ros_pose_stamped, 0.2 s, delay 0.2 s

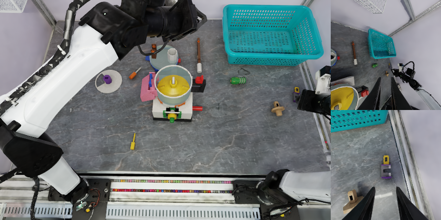R 303 -479 54, 48 -12 -87, -23 -97 1, 43. L 395 -69 331, 51 -72 -47, -24 -64 73, 20. Camera 5 -2 693, 38 3 -92, 1 -100 -3
right_pose: {position: {x: 0.3025, y: -0.4786, z: 0.0537}, orientation: {x: 0.960, y: -0.111, z: 0.256, w: 0.032}}
right_gripper: {position: 0.0429}
left_pose: {position: {x: 0.3952, y: -0.0695, z: 0.3313}, orientation: {x: 0.857, y: 0.004, z: 0.293, w: 0.423}}
left_gripper: {position: 0.0204}

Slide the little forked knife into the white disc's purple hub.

right_pose: {position: {x: 0.3025, y: -0.4785, z: 0.0538}, orientation: {x: 0.960, y: -0.110, z: 0.257, w: 0.032}}
right_gripper: {position: 0.0434}
left_pose: {position: {x: 0.3954, y: -0.0718, z: 0.3373}, orientation: {x: 0.854, y: 0.001, z: 0.301, w: 0.425}}
left_gripper: {position: 0.0192}
